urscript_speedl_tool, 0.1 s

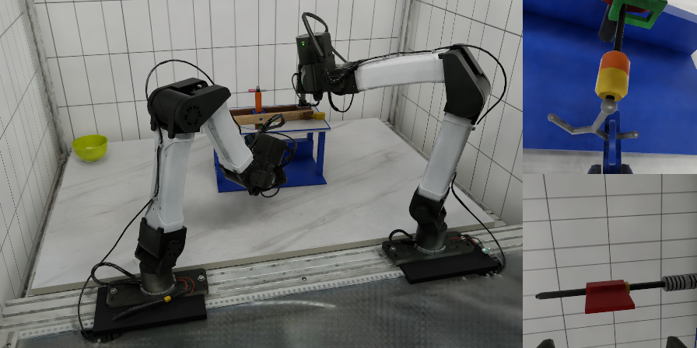R 123 350 1192, 3 11 99, -3 99 -11, 64. L 15 627 1106, 10 47 88, 93 -35 9, 9. Camera 685, 0 49 87, 100 0 0

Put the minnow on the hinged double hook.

speedl(in_tool([0.000, 0.000, 0.000, 0.00, 0.00, 0.00]), a=5) # right
rq_move(76) # right
speedl(in_tool([0.000, 0.000, 0.000, 0.00, 0.00, 0.00]), a=5) # left
rq_move(159) # left
